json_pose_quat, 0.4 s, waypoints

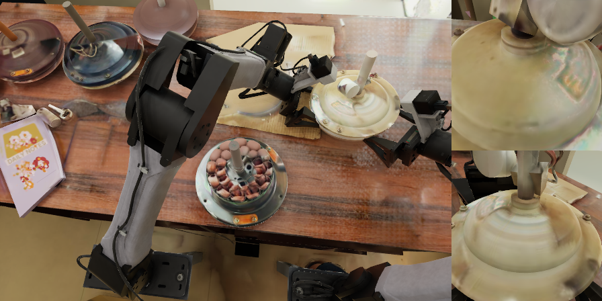R 345 -276 62, 60 67 -45, 77 -64 8, 92. L 392 -162 32, -23 -91 -34, -97 20 12, 92. Camera 66 4 575, 34 8 -94, 10 -99 -5
{"right": {"position": [0.345, -0.276, 0.062], "rotation": [0.194, -0.762, -0.379, -0.488], "gripper": 0.092}, "left": {"position": [0.392, -0.162, 0.032], "rotation": [0.474, 0.545, -0.612, 0.322], "gripper": 0.092}}

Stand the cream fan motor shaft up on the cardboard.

{"right": {"position": [0.356, -0.277, 0.085], "rotation": [0.234, -0.717, -0.352, -0.554]}, "left": {"position": [0.400, -0.172, 0.069], "rotation": [0.480, 0.514, -0.619, 0.349]}}
